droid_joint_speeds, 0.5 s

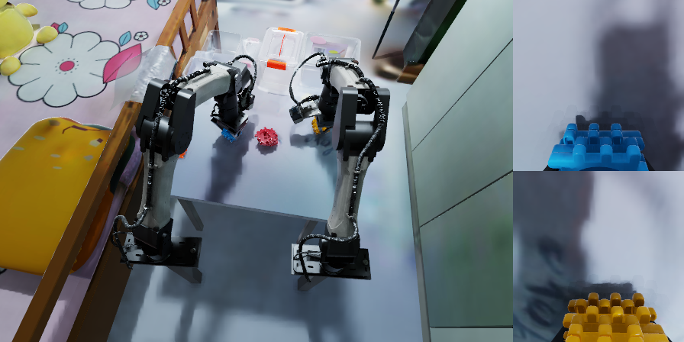R joints 1 130 104 -64 0 -99, 437 -218 24, 0 0 -100, 98 19 0, 49. L joints -22 127 98 -63 0 11, 387 78 25, -2 0 -100, -53 -85 1, 49. Camera -167 -38 828, 46 3 -89, 6 -100 0

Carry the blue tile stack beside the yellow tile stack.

[0.00, 0.00, 0.00, 0.00, 0.00, 0.00, 0.60, -0.11, -0.13, 0.19, -0.32, 0.01, 0.47, 0.60]
